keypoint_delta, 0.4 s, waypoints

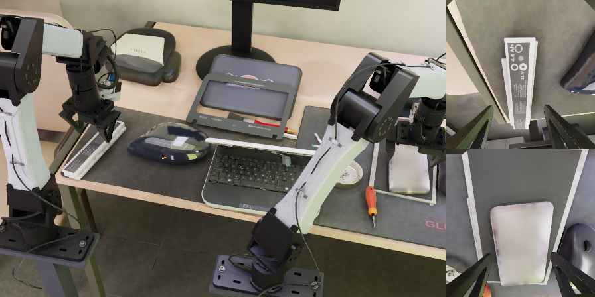R 436 826 859, 2 99 13, 97 1 -22, 92. L -308 809 932, 0 100 0, 91 0 -42, 79. Camera 862, 0 68 73, 100 0 0

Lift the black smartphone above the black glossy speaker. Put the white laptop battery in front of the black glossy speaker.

R499513500501501499501501499 L499536497496499499504499495
